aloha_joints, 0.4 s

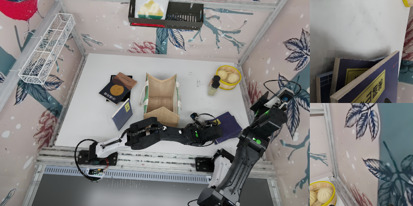R joints -34 31 37 -6 0 0, 230 -464 331, 83 -56 -3, -56 -83 0, 50. L joints -80 141 107 -6 -31 -100, 203 -294 45, 62 -53 -58, 27 -54 79, 43. Camera -147 23 889, 49 0 -87, 5 -100 3
[-1.402, 2.466, 1.864, -0.112, -0.541, -1.752, 0.46, -0.597, 0.547, 0.649, -0.113, -0.001, 0.001, 0.53]

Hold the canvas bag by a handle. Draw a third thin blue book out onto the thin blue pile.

[-1.411, 2.324, 1.661, -0.141, -0.550, -1.751, 0.47, -0.597, 0.547, 0.649, -0.113, -0.001, 0.001, 0.54]
